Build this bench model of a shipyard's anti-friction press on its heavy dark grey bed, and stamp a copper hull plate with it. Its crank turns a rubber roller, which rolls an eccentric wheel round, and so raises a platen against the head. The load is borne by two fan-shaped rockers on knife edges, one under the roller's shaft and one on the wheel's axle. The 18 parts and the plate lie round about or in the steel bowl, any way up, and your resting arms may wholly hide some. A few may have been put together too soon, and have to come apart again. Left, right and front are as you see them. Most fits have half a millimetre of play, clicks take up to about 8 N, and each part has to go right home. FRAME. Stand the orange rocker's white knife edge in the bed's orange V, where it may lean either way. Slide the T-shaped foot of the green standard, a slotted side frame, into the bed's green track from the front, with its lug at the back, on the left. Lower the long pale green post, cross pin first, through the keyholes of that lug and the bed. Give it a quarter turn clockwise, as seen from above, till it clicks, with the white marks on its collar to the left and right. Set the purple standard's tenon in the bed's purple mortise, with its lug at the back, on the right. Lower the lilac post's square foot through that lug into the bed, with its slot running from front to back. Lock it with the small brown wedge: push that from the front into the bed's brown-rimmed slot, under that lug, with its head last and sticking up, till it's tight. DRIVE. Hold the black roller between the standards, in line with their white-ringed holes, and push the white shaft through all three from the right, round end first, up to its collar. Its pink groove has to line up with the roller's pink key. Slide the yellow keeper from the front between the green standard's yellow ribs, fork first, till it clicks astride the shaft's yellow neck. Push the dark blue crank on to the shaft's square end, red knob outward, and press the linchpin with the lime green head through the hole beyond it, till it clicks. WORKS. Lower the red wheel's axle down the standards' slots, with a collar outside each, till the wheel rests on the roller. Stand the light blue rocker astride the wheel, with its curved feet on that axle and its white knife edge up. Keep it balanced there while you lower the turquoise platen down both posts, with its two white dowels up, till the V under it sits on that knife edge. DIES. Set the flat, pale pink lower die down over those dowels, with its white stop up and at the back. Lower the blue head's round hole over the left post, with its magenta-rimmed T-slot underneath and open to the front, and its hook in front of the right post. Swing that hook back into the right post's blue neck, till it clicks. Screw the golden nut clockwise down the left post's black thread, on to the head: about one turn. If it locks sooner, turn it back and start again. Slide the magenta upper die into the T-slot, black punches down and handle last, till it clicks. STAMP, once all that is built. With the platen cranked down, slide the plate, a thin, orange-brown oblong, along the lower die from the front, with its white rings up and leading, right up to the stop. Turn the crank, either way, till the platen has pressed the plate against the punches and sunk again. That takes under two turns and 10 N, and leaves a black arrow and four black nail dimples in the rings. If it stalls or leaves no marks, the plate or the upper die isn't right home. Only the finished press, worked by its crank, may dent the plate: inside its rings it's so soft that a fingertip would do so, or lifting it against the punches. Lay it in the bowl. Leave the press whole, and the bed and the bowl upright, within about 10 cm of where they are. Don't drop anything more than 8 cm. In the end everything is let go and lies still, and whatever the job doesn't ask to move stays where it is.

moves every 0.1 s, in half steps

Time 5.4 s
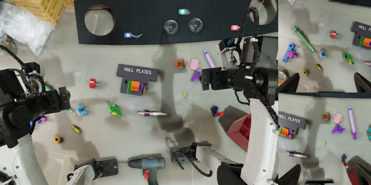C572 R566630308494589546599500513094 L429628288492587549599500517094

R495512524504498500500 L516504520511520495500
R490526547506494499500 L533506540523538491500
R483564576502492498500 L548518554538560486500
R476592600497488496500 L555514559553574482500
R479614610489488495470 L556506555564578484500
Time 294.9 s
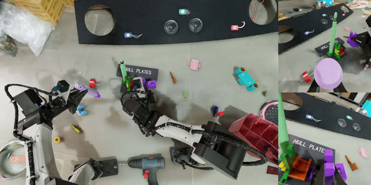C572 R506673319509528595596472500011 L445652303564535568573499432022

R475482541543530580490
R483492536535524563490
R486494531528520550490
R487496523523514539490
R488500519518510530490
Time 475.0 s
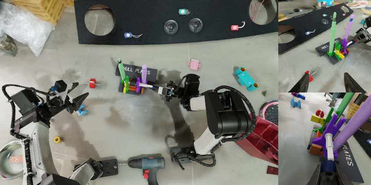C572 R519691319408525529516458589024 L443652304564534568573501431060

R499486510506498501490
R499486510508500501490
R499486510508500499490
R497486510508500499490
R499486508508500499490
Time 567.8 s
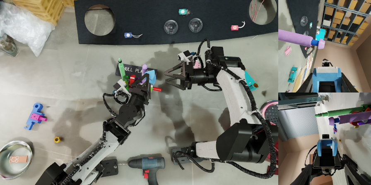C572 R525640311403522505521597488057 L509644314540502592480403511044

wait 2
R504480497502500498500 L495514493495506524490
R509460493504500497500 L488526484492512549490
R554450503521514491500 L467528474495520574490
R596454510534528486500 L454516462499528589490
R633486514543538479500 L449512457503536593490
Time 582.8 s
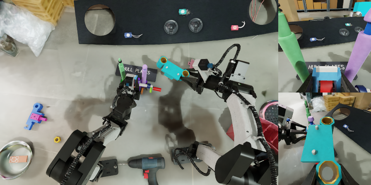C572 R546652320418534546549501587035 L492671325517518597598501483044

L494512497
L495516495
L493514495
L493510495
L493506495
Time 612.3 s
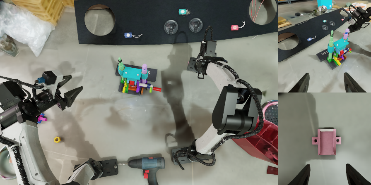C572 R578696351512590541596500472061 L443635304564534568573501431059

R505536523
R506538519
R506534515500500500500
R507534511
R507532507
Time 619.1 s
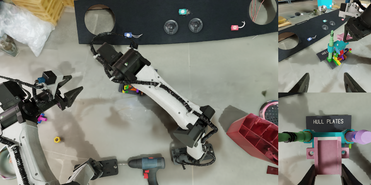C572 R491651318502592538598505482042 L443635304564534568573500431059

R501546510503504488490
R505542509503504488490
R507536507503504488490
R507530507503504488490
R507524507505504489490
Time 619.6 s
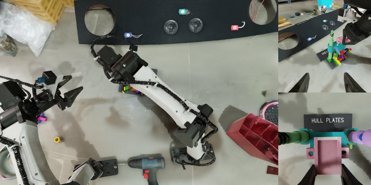C572 R491655318504593537598503482042 L443635304564534568573500431059

R505520507505504491490
R507522507505504491490
R507522507505504489490
R507522505505504489490
R505516505505502491490
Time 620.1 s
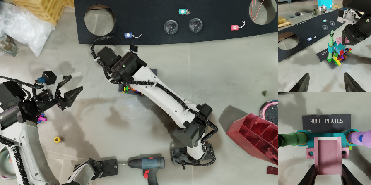C572 R491657318506592538598502481042 L443635304564534568573500431059

R502512504503502494490
R502508502
R500504502
R500506500
R500506500
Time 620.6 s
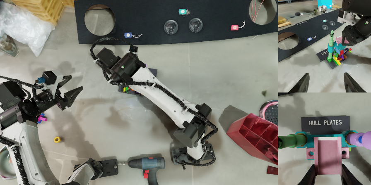C572 R492657319508591540598500480042 L443635304564534568573500431059

R500506500
R500506498
R500506498
R498506500
R500506500
R500506500
R500504500
R498506500
R498506500
R496508500
R496506500
R498504500
hold
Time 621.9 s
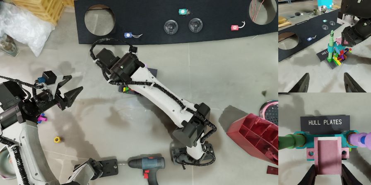C572 R491658319509592539598500480042 L443635304564534568573500431059

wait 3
R496502500
R496504502
R496504500502498502490
R496506500
R496504500
R496494500
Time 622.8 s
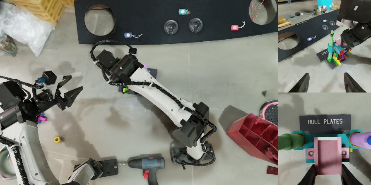C572 R491661319509592539598499480042 L443635304564534568573500431059

R498494498
R498496498
R498494498
R498496498
R500498496
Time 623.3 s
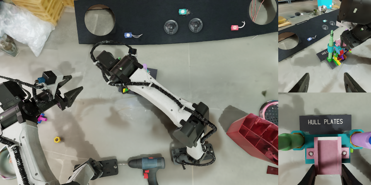C572 R491661319509591539598499480042 L443635304564534568573500431059

R500500496
hold
hold
R500498496
R500498496
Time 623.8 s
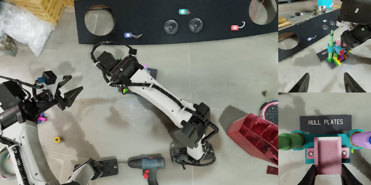C572 R491661319508591540598500480042 L443635304564534568573500431059

hold
hold
hold
hold
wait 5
R500500498498500500521
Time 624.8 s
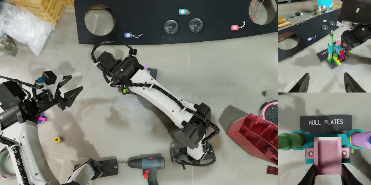C572 R491661319508591541598500480042 L443635304564534568573500431059

R500500498498500500521
R500498498498500500519
hold
R504496502
R503496504
R509486493501502494500
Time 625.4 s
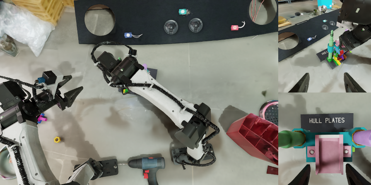C572 R490662318507592539598501480061 L443635304564534568573500431060

R516476484497502492500
R513456475497502492500
R506442470499502494500
R497448475502502496500
R492466485502502498500
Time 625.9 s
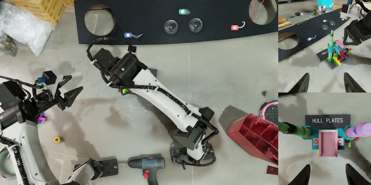C572 R490651315504591540598503482061 L443635304564534568573500431060

R499494494501504494500
R502506498499504492500
R504512500499506492500
R502510502501504494500
R500508502501504494500
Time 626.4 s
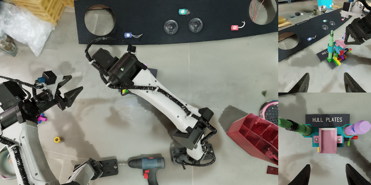C572 R490650314505592539598502482061 L443635304564534568573500431060

R500506502500504496500
R500506502502504496500
R502504502
R504502502
R504502502
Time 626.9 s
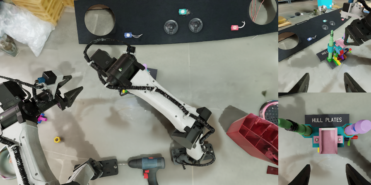C572 R490650314507591540598502481061 L443635304564534568573500431060

R504502502
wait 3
R500504500
hold
hold
R508494487488480503500 L483518492490488499500
R515484474475460507500 L465536486478476497500
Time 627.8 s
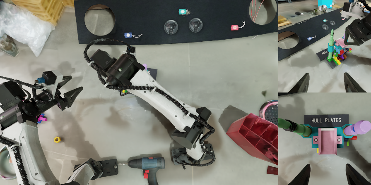C572 R490651314507592539599500483061 L442636303563536569574498433060

R536468468469436522500 L441560473463456493500
R558444467467420538500 L428566463453444492500
R569424476479414554500 L422564460447436489500
R556412487496410568500 L420562462445434487500
R541426493513410572500 L422564464443434485513
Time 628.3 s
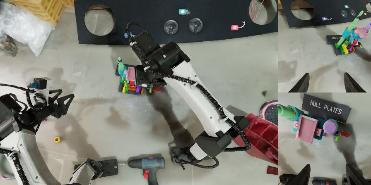C572 R509647311483597518598515516061 L428650297541554574591476466062

R531436498525410574500 L422564464444434483513
R528440505543414574500 L422562466444432483507
R527432511560418574500 L420564466444432483500
R527426511576424570500 L415568468444430483500
R526418515587430567500 L411564469443428485500
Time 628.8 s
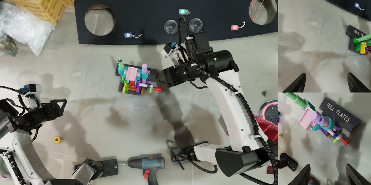C572 R526646312446582518577539551061 L415663290521575563591462515072

R528418518598436558500 L407556471447426491500
R532418518604442553500 L402548474450426496500
R536418518608450543500 L396546473452424500500
R540416519608456537500 L393546473453422504500
R538416521601466528500 L387550472455420509500
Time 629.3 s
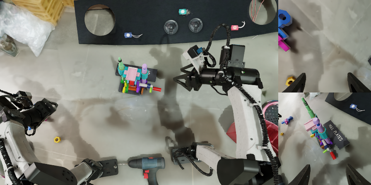C572 R540644316426557536557526578061 L400675285505592539572469562072

R536420518592472523500 L382550474456420513500
R524428515570478519500 L374552477460420517500
R517432512555484515500 L367554480463422522500
R501440506541486513500 L373550485469434522500
R494448503533486512500 L380546489475444523500
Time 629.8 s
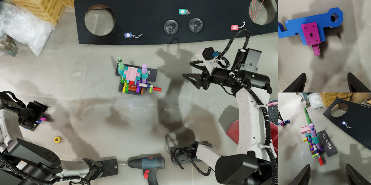C572 R547640320422544545554509584061 L383689280493599512540492591072

R488452501527486511500 L404532496485460520500
R488456499525488511500 L425520503492474519500
R490456499523488511500 L445504505496484518500
R490456499523490511500 L455494509498492516500
R490460499521490511500 L461490509500494516500
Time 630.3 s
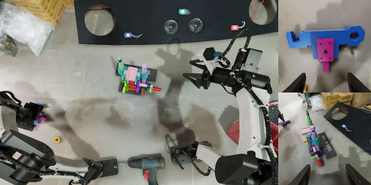C572 R546639320421540546552505586061 L377694279490599505529498596072

R490464499517492510500 L465490508500494514500
R493472495511494507500 L465492506498494514500
R495480495507496505500 L467492506498496514500
R497486496 L471492507499496512500
R498490496 L481496504499498508500
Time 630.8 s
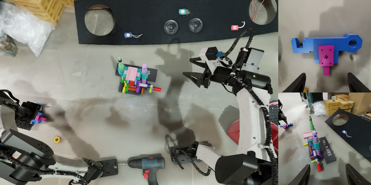C572 R545635320418534545549502587061 L373693280485599504527500596072

R498492496 L490498503
R500496498
hold
hold
hold
L493516505504500502500
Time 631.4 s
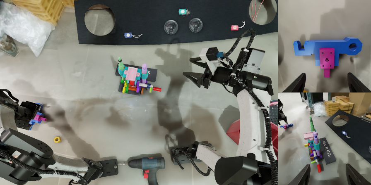C572 R545634320418534545548501587061 L372693280483598504527501596072

L486530512505500505500
L487542508
L496552502
L505554495498502496500
L505552493
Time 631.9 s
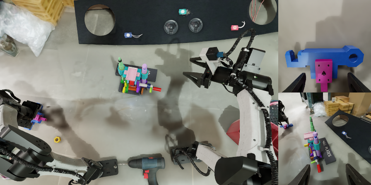C572 R545634320418534545548501587061 L369699282480598506527499596072

L507548491497502494500
L512546487497502494500
L516536488497502494500
L516534488497502494500
L516534488497502494500
L516534488497502494500
L516534488497502494500
L516534488497502494500
L516534488497502494500
L516534488497502494500
L516534488497502494500
L516534488497502494500
L516534488497502494500
L516534488497502494500
L516534488497502494500
L516534488497502494500
L516534488497502494500
L516534488497502494500
L516534488497502494500
L516534488497502494500
L516534488497502494500
L516534488497502494500
L516534488497502494500
L516534488497502494500
L516534488497502494500
L516536488497502494500
L518540486497502494500
L520544486497502494500
L522548485497502492500
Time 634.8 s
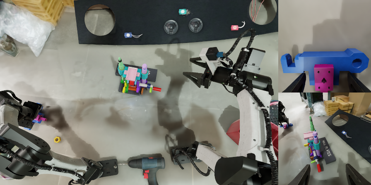C572 R545634320418534546549501587061 L368701282480598506526499596072

L524552483495504491500
L526556481495504489500
L529560479495504489500
L531562478494504487500
L531562478494504487500
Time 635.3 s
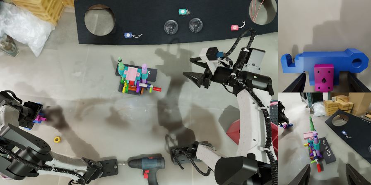C572 R545634320418534546549501587061 L368701282479598507526499596072

L529562477494504485500
L529562477494504485500
L531562478494504485500
L531562478494504485500
L531562478492502485500
L531562478494504485500
L529562477494504485500
L531562478492504485500
L531562478494504485500
L529562477494502485500
L531562478492502485500
L531562478494504485500
L500500500500500500500
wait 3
L504498497498500498500
L509492495498502496500
L515492490497502494500
L524494487495502491500
L526496485495502491500
L526494485495504489500
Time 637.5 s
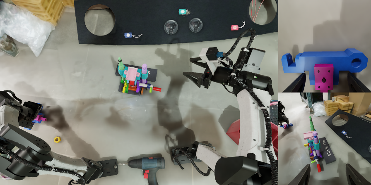C572 R545634320418534545549501587061 L368701282479598506526499597072

L524494487495504491500
L524494487497502492500
L519492490497504494500
L519492490497504494500
L519492490497504494500
L519492490499504494500
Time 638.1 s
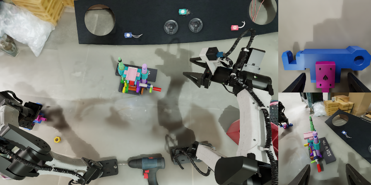C572 R545634320418534545549501587061 L369701281481598505526500597072

L515492494
L513490495
L508490499
L506490499
L504492500
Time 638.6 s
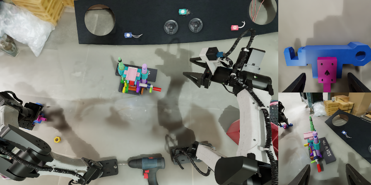C572 R545634320418534545549501587061 L371700281482598504527501596072

hold
L504504498
L504508498
L502506498
hold
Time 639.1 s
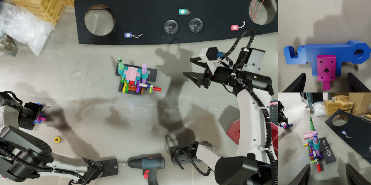C572 R545634320418534545549501587061 L371700280483598505528500596072

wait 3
L496508502
L494514503
L494520503
L494526503
L494532503
L493536505
L491538505
L494542503498498498500
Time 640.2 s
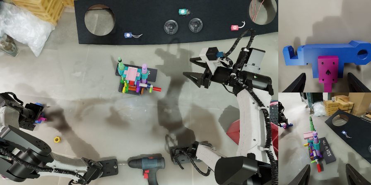C572 R545634320418534545549501587061 L371701280483598504527500596072

L493538505
L493532505
L493526507
L493524507
L493524507
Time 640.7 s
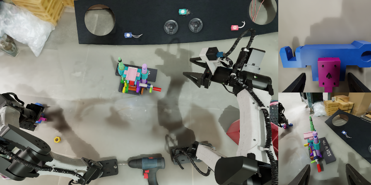C572 R545634320418534545549501587061 L371703280484599504527501596072

L493524507
L493520505
L495510505
L496502503
L498498504
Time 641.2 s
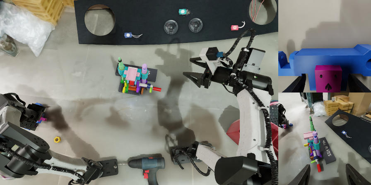C572 R545634320418534545549501587061 L371706280484599504527501596072

L498500502
hold
hold
L500500500500500500460
L500500500500500500460
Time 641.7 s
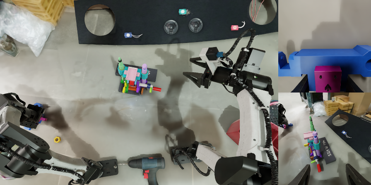C572 R545634320418534545549501587061 L371706280484599504527500596053

L500500500500500500460
L500498500500500502460
L500500500500500502460
L500500500500500500460
L505490495498500498490
L511480489497500496490
L513460490495500495490
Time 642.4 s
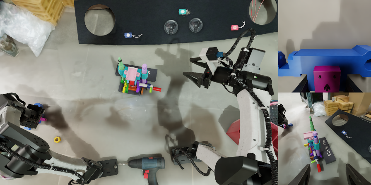C572 R545634320418534545549501587061 L371706280484599504527500596052

L511436493
L502424498500500500490
L491416507505500507490
L491428507505500509490
L493436505505500507490
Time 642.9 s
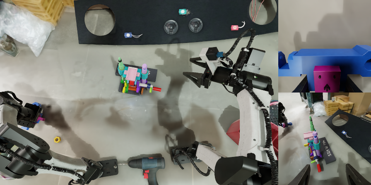C572 R545634320418534545549501587061 L371702280486599502527501596052

L496444502505500507490
L496448502505500507490
L498448504505500507490
L498448504505500507490
L496452503505500507490
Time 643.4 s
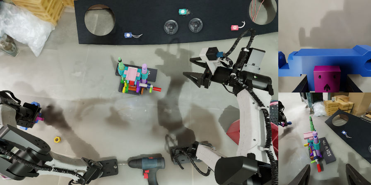C572 R545634320418534545549501587061 L371698280485599503527501596052

L494468503503500506490
L498488502
L500504498
L500508496
L498508498
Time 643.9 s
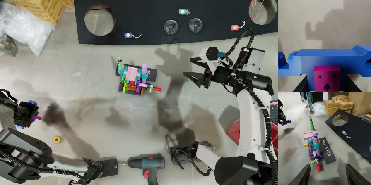C572 R545635320418534545549501587061 L370694281483598505527500596052

L498508500
L498506500
L498506500
L498506498
L498506498
L498506498
L500506498
R481506494509494493500 L518494498498494498490
R462510485516488486500 L538484499497488496490
R424522465531474476500 L566474502498482496490
R390530444546462467500 L594466507500478496490
R373532434561454465500 L610466507502476496490
